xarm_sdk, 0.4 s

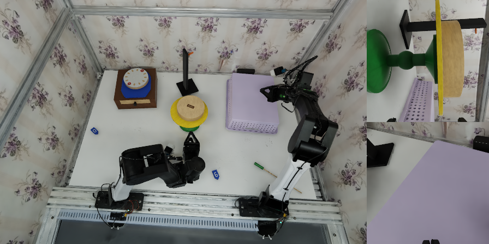R 515 -326 155, 61 58 -54, 51 -81 -30, 0. L 275 13 101, 100 6 -7, 7 -6 100, 48. Camera -140 16 950, 50 3 -86, 5 -100 -1
right.set_servo_cartesian([514.8, -325.9, 155.0, -150.8, -52.1, 8.5])
right.set_gripper_position(0)
left.set_servo_cartesian([275.0, 13.0, 101.4, 93.9, -3.5, 93.0])
left.set_gripper_position(454)

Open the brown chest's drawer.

right.set_servo_cartesian([514.7, -325.9, 154.9, -150.7, -52.0, 8.4])
left.set_servo_cartesian([285.0, 44.7, 133.9, 104.4, -18.4, 82.5])
